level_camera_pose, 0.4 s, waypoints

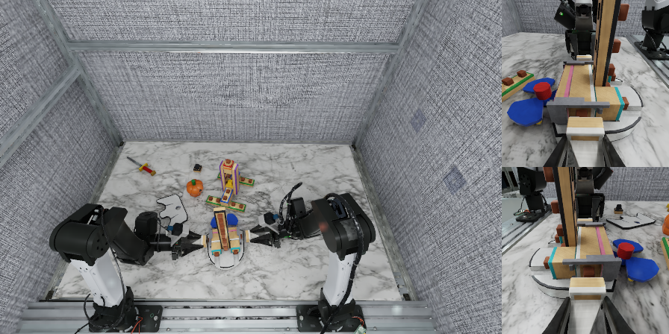R 12 826 373, -97 20 -11, -11 1 99, 30. L -171 826 350, 97 20 11, 11 -1 -99, 30. Camera 869, 0 77 64, 100 -1 0
R503706343403520489489501599030 L457706337597520511511499401030

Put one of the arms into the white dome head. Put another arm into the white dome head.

R502706344403520489489501599000 L457707338597521511511500401000
